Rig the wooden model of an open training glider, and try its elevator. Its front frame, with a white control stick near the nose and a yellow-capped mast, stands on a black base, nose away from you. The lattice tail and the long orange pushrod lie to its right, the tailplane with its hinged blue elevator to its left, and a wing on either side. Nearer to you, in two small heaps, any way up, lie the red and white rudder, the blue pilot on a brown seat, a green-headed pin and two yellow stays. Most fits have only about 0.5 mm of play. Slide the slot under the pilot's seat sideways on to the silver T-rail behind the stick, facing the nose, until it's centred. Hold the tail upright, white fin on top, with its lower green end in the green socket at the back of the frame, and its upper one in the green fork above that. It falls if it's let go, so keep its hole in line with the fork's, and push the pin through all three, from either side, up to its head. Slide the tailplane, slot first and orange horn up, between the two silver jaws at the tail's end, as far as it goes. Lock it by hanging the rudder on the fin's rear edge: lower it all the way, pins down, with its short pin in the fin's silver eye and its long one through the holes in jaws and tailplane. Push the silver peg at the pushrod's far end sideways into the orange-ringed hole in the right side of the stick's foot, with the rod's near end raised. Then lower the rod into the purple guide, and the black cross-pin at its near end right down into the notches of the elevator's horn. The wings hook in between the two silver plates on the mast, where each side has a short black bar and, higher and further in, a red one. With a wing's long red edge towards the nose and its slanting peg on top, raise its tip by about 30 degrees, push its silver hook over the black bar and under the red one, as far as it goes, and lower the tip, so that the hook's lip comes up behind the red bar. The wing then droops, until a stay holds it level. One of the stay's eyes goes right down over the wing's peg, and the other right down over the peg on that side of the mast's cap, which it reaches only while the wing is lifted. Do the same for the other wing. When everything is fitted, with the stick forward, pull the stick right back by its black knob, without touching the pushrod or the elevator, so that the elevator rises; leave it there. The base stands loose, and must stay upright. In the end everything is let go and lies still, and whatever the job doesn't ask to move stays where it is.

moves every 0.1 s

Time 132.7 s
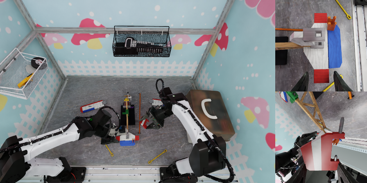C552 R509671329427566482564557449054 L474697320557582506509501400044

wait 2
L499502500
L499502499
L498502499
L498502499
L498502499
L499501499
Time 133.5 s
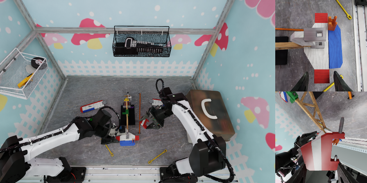C552 R509671329427566482564557449054 L474697320557582506510501400044

hold
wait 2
L494491499501501501500
L488481498502502501500
L490470502512509505473
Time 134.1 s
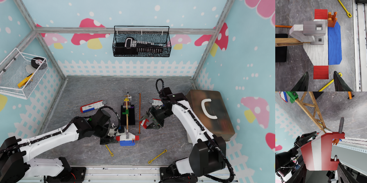C552 R509671329427566482564557449054 L472696320556583506510501401038

L497460508523516507473
L507458512533522511486
L510462511537525515500
L511464511540525518500
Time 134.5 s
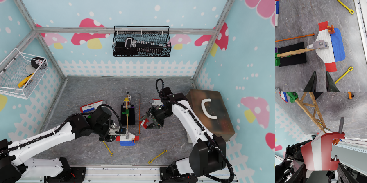C552 R509671329427566482564557449054 L475683323552583521490530405017

L511463514541524519500
L513462514542522520500
L514461514542522521500
L519460512543521522500
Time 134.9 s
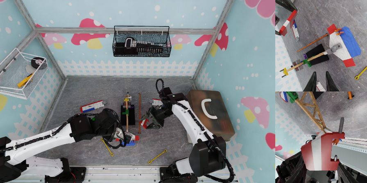C552 R509671329427566482564557449054 L481672325546578541462560430017

L524460511544519522500
L538472505543517521500
L549483501543515520500
L551494500537511516500
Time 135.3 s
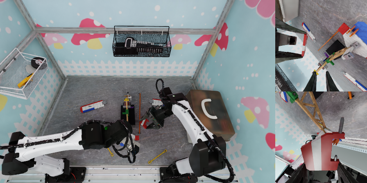C552 R509671329427566482564557449054 L492667324542569558439569462017

L548497501532508511500
L534492510522503504500
L524489515515501499500
L515485513509500497500
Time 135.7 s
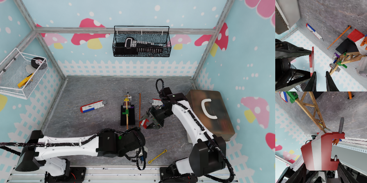C552 R509671329427566482564557449054 L503671324540559570428568484017

L511486508506500497500
L508489506504500498500
L507490505504500498500
L506491505503500498500
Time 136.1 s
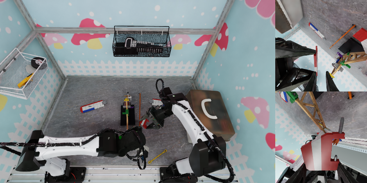C552 R509671329427566482564557449054 L504670325542557571429569486017

L506491504503499498500
L505493504
L503495502
L501498501
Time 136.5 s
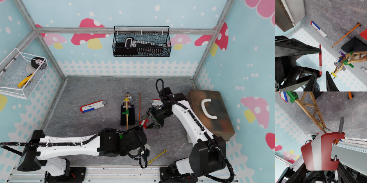C552 R509671329427566482564557449054 L506668326542555572430570487017

hold
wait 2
L502501502
L503501505501501500500
L504503507
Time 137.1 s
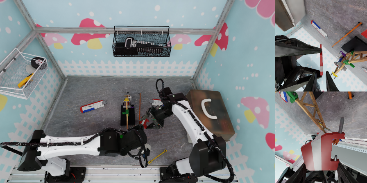C552 R509671329427566482564557449054 L506668327542554573430571488017

L503505508
L504508507
L505511507
L506513506
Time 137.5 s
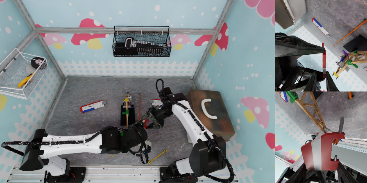C552 R509671329427566482564557449054 L507668330541552574431571488017

L506514505
L505513503499503501500
L505512503499503500500
L504513503498502501500
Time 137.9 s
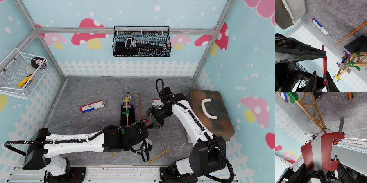C552 R509671330427566482564557449054 L508669332541552575431571489017

L504514503
L504513502
L502510500
L501507498
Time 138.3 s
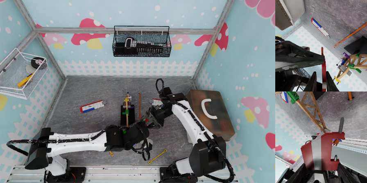C552 R509671330427566482564557449054 L509671333541553574430571488017

L501507498
L501507498
L501507498
L500507498
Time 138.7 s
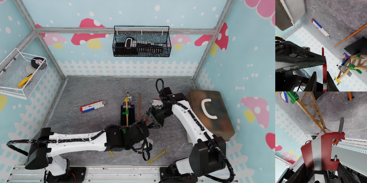C552 R509671330427566482564557449054 L510671333542553574431571488017

L499507498
L499506498
L499504499
L499502499
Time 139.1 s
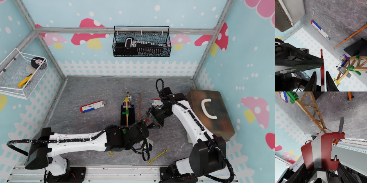C552 R510671330427566482564557449054 L510672333542554573430571488017

L499502500
hold
hold
hold
L499501500500500500482
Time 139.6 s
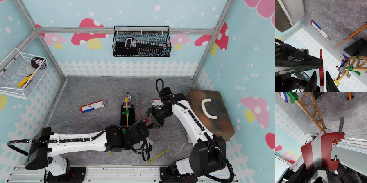C552 R510671330427566482564557449054 L509673333542554573430571488011

L499500500500500500482
hold
hold
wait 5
R500499500500500500516
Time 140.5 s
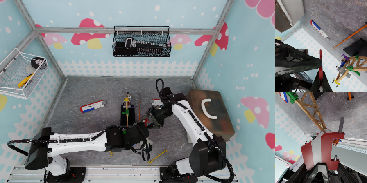C552 R510671330427566482564557449056 L509673333542554573430570488004

R500499500500500500516
R500499500500500500512
L501497500
L501497500
L501496500
R503499500 L501497500
